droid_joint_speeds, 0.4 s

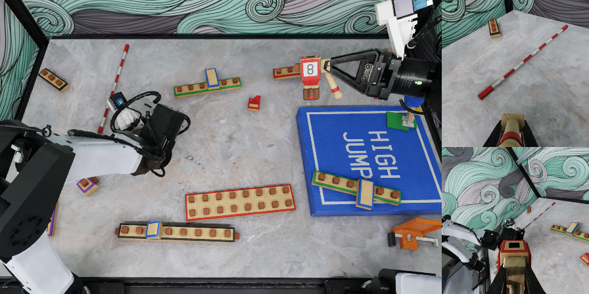R joints -5 83 64 -11 -76 9, 353 -178 321, 32 94 -11, 73 -32 -60, 21. L joints -29 108 50 -3 -56 -51, 387 243 58, 65 57 -50, 63 -77 -7, 21. Camera -3 7 717, 45 0 -89, 0 -100 0

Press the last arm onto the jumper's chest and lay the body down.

[0.00, 0.00, 0.00, 0.00, 0.00, 0.00, 0.92, -0.24, -0.27, -0.24, 0.36, 0.11, 0.73, 0.91]
